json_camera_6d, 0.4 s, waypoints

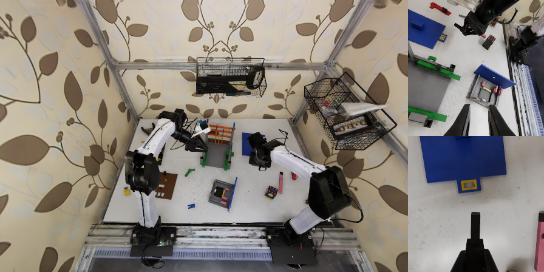R 289 141 900, 17 33 93, 95 18 -24, 15. L 4 59 793, 81 50 29, 2 48 -88, 22. Camera 889, -1 -63 -78
{"right": {"position": [0.289, 0.141, 0.900], "rotation": [0.243, -0.928, 0.284, 0.955, 0.176, -0.240], "gripper": 0.015}, "left": {"position": [0.004, 0.059, 0.793], "rotation": [0.581, -0.719, -0.381, 0.020, 0.481, -0.876], "gripper": 0.022}}

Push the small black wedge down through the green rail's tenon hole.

{"right": {"position": [0.263, 0.147, 0.880], "rotation": [-0.184, -0.953, 0.240, 0.970, -0.215, -0.110], "gripper": 0.000}, "left": {"position": [0.071, 0.098, 0.807], "rotation": [0.655, -0.681, -0.329, -0.062, 0.385, -0.921], "gripper": 0.022}}
